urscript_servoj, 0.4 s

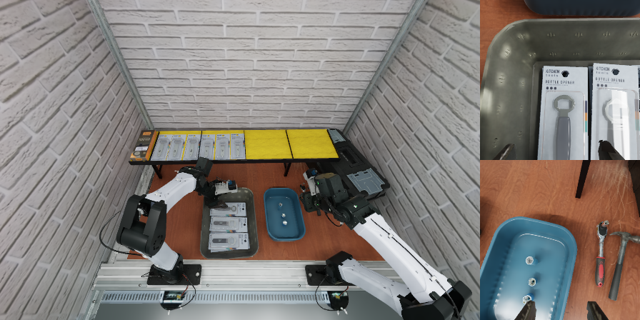R joints 26 54 50 -47 7 7, 248 -208 197, 61 16 -78, 27 -96 1, 42. L joints -17 92 60 -44 32 65, 279 123 104, 3 -57 -82, -100 -4 -1, 60. Camera -124 61 886, 63 -1 -78, 0 -100 1
servoj([0.4472, 0.9345, 0.8713, -0.8265, 0.1205, 0.1279]) # right
rq_move(131) # right
servoj([-0.3031, 1.5980, 1.0459, -0.7743, 0.5627, 1.1384]) # left
rq_move(81) # left

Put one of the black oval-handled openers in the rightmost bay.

servoj([-0.3186, 1.6574, 1.0046, -0.7069, 0.5844, 1.1501]) # left
rq_move(82) # left
